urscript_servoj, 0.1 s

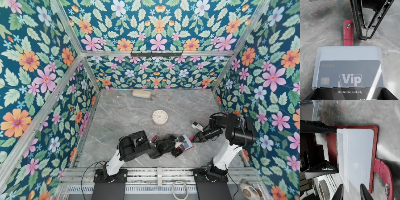R joints -17 109 51 -66 -44 -51, 203 -247 43, -18 78 -60, 24 -55 -80, 24. L joints -68 121 48 43 -2 -1, 188 -151 20, 35 -79 -50, -91 -41 -1, 84. Camera -110 62 911, 62 0 -78, 0 -100 0
servoj([-0.2941, 1.8964, 0.8874, -1.1444, -0.7764, -0.8932]) # right
rq_move(192) # right
servoj([-1.1891, 2.1126, 0.8417, 0.7509, -0.0391, -0.0154]) # left
rq_move(29) # left

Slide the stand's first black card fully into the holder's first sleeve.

servoj([-0.2781, 1.8881, 0.8682, -1.1205, -0.7840, -0.8739]) # right
rq_move(190) # right
rq_move(84) # left
